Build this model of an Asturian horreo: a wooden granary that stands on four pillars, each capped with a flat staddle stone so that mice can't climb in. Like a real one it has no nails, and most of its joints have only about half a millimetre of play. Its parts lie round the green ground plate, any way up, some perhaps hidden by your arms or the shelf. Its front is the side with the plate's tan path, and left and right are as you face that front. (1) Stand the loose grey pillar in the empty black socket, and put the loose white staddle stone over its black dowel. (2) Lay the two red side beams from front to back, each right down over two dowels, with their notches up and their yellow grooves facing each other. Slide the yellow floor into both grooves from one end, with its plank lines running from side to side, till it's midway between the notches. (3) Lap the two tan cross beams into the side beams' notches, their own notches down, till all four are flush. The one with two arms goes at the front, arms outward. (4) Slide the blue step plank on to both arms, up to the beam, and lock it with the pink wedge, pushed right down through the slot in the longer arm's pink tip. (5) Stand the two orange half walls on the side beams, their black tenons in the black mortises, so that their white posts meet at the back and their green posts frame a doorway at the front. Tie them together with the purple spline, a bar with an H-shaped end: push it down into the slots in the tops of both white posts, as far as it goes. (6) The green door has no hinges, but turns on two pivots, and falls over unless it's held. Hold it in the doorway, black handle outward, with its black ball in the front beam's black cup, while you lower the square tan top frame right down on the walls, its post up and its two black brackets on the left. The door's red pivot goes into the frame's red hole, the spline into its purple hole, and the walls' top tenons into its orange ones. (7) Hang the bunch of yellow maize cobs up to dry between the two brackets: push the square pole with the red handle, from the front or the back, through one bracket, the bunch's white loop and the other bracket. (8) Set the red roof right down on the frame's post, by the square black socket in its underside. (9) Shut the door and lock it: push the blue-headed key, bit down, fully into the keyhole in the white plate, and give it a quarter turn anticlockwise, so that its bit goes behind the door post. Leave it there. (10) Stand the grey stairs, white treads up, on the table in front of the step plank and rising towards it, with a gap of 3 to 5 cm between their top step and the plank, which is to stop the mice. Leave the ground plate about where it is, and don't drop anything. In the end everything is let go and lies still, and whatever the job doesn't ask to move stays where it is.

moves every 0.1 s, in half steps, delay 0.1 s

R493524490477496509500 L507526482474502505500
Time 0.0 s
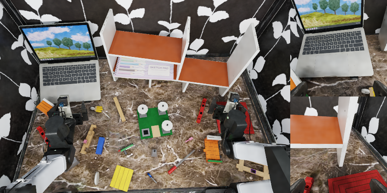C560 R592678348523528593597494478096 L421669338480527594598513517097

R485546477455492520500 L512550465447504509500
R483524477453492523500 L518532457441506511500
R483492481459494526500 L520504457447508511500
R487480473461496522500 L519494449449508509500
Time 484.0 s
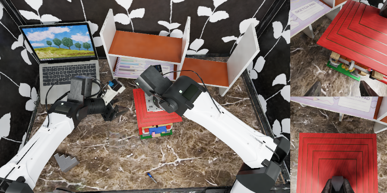C560 R512644331491586549599500517016 L482659332571560536555484418058

hold
R500506500
R500512500
R500512500
R502514498
R506514496
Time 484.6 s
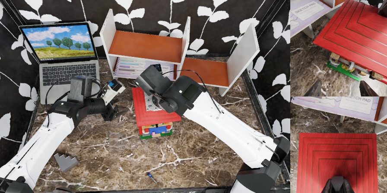C560 R511644331490586551599502517016 L482659332571560536555484418058

R506514494496500496490
R508516494494500496490
R508514494494500496490
R508514494494500496490
R506512494
R506510494
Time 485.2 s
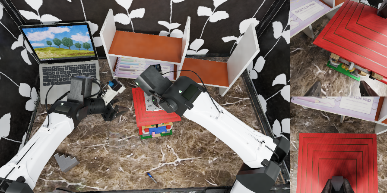C560 R512644331490586550599501517016 L482659332571560536555484418058

R504508496
R502506498
R502504498
hold
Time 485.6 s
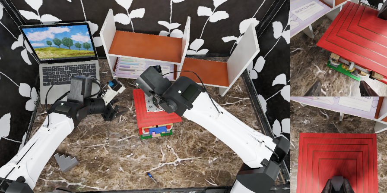C560 R512645331491587549599500517016 L482659332571560536555484418058

hold
hold
hold
hold
R500502502
hold
hold
hold
hold
hold
hold
R498500502
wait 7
R498502504
hold
hold
hold
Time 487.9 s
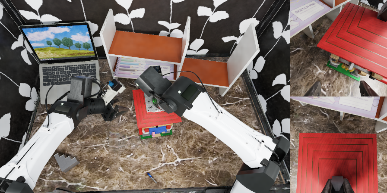C560 R512645331491587549598501517016 L482659332571560536555484418058

hold
hold
R502502502
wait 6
R500502500
R502504500
hold
hold
hold
hold
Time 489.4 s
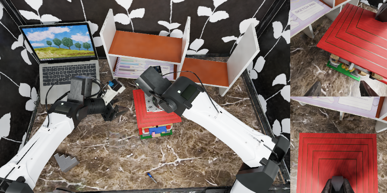C560 R512646331491587549599501517016 L482659332571560536555484418058

hold
R500500496
R498500496
R496500496502500500490
R496500494
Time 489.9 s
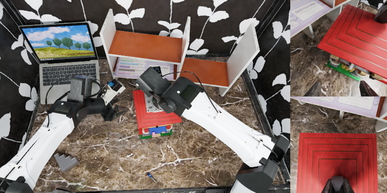C560 R512647331491587548599500517016 L482659332571560536555484418058

R496498496
R498496498
R498490500506502504490
R498490498
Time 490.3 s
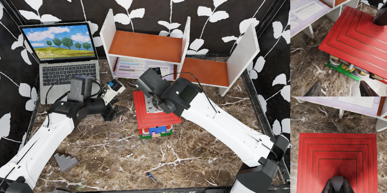C560 R512649331492588548599500517016 L482659332571560536555484418058

R498488498506502502490
R498480498506500504490
R498480498506500504490
R498480498506500504490
R498480498506500502490
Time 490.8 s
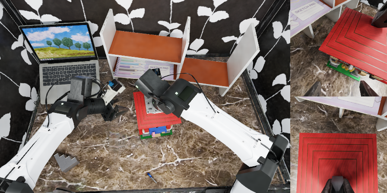C560 R512649331492587548598500517016 L482659332571560536555484418058

R500486500
R500492500
hold
hold
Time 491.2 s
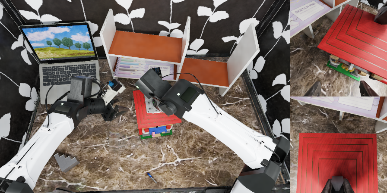C560 R512647331491586550598500517016 L482659332571560536555484418058

hold
R500504500
R500510500
R500512500
R500518502498502500490
R500524502
R500524502
R500526502
